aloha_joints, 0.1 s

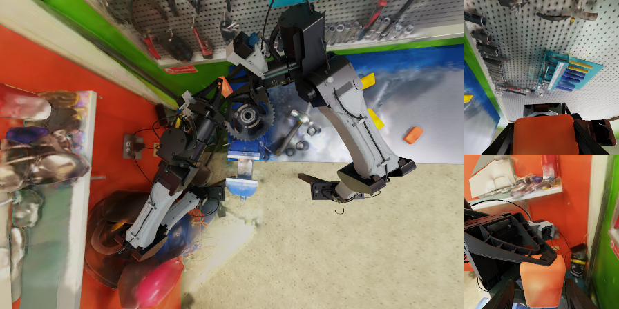R joints 31 114 132 -43 -62 -10, 336 66 420, -10 97 -21, 97 5 -23, 53. L joints -36 69 72 -7 -5 -105, 337 81 418, 85 -52 -7, 19 18 97, 58. Camera 150 -11 826, 5 19 -98, -6 -98 -20
[-0.633, 1.206, 1.254, -0.119, -0.083, -1.831, 0.63, 0.544, 1.995, 2.302, -0.758, -1.084, -0.173, 0.57]

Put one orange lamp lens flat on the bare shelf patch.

[-0.576, 1.148, 1.225, -0.148, -0.055, -1.806, 0.48, 0.490, 1.916, 2.203, -0.785, -1.111, -0.204, 0.59]
